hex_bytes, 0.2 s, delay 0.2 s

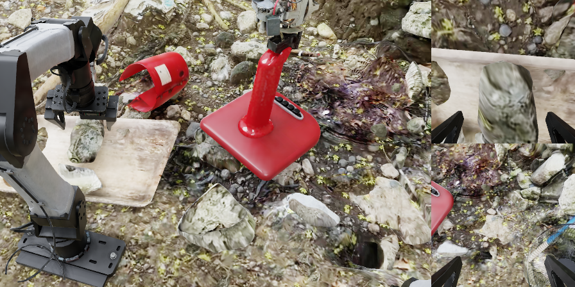R 419 486 440, 12 88 46, 96 1 -27, 95. L -277 698 597, -12 99 5, 99 11 5, 94. Camera 779, 0 79 62, 100 0 0

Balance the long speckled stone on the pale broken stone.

8008008008008008000007FC7FD84A800800800016
